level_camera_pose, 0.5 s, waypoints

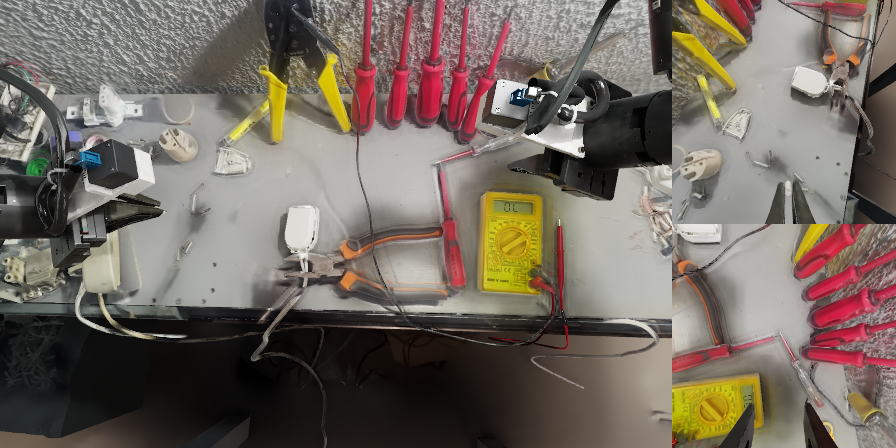R 168 474 181, -46 86 24, 21 -15 96, 33. L -226 479 123, 64 75 16, 26 -2 -96, 4. Camera 609, -5 98 21, 100 5 0
R542618295454586524521485596033 L443620281564575516526498404004

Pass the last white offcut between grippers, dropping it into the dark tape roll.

R561625307477592531530477592043 L423622287547587516529502404000
